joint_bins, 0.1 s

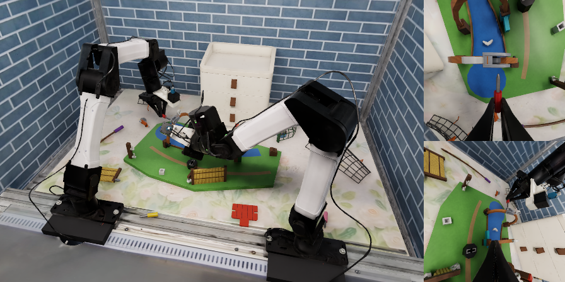R joints 66 90 43 20 17 -42, 229 71 147, 62 65 -44, 70 -20 69, 0. L joints -9 125 113 -82 14 110, 396 210 119, -11 -22 -97, -88 47 -1, 11. Camera -467 -153 704, 77 15 -62, 20 -98 0

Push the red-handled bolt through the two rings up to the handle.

125 147 138 138 125 126 0 128 128 128 128 128 128 0
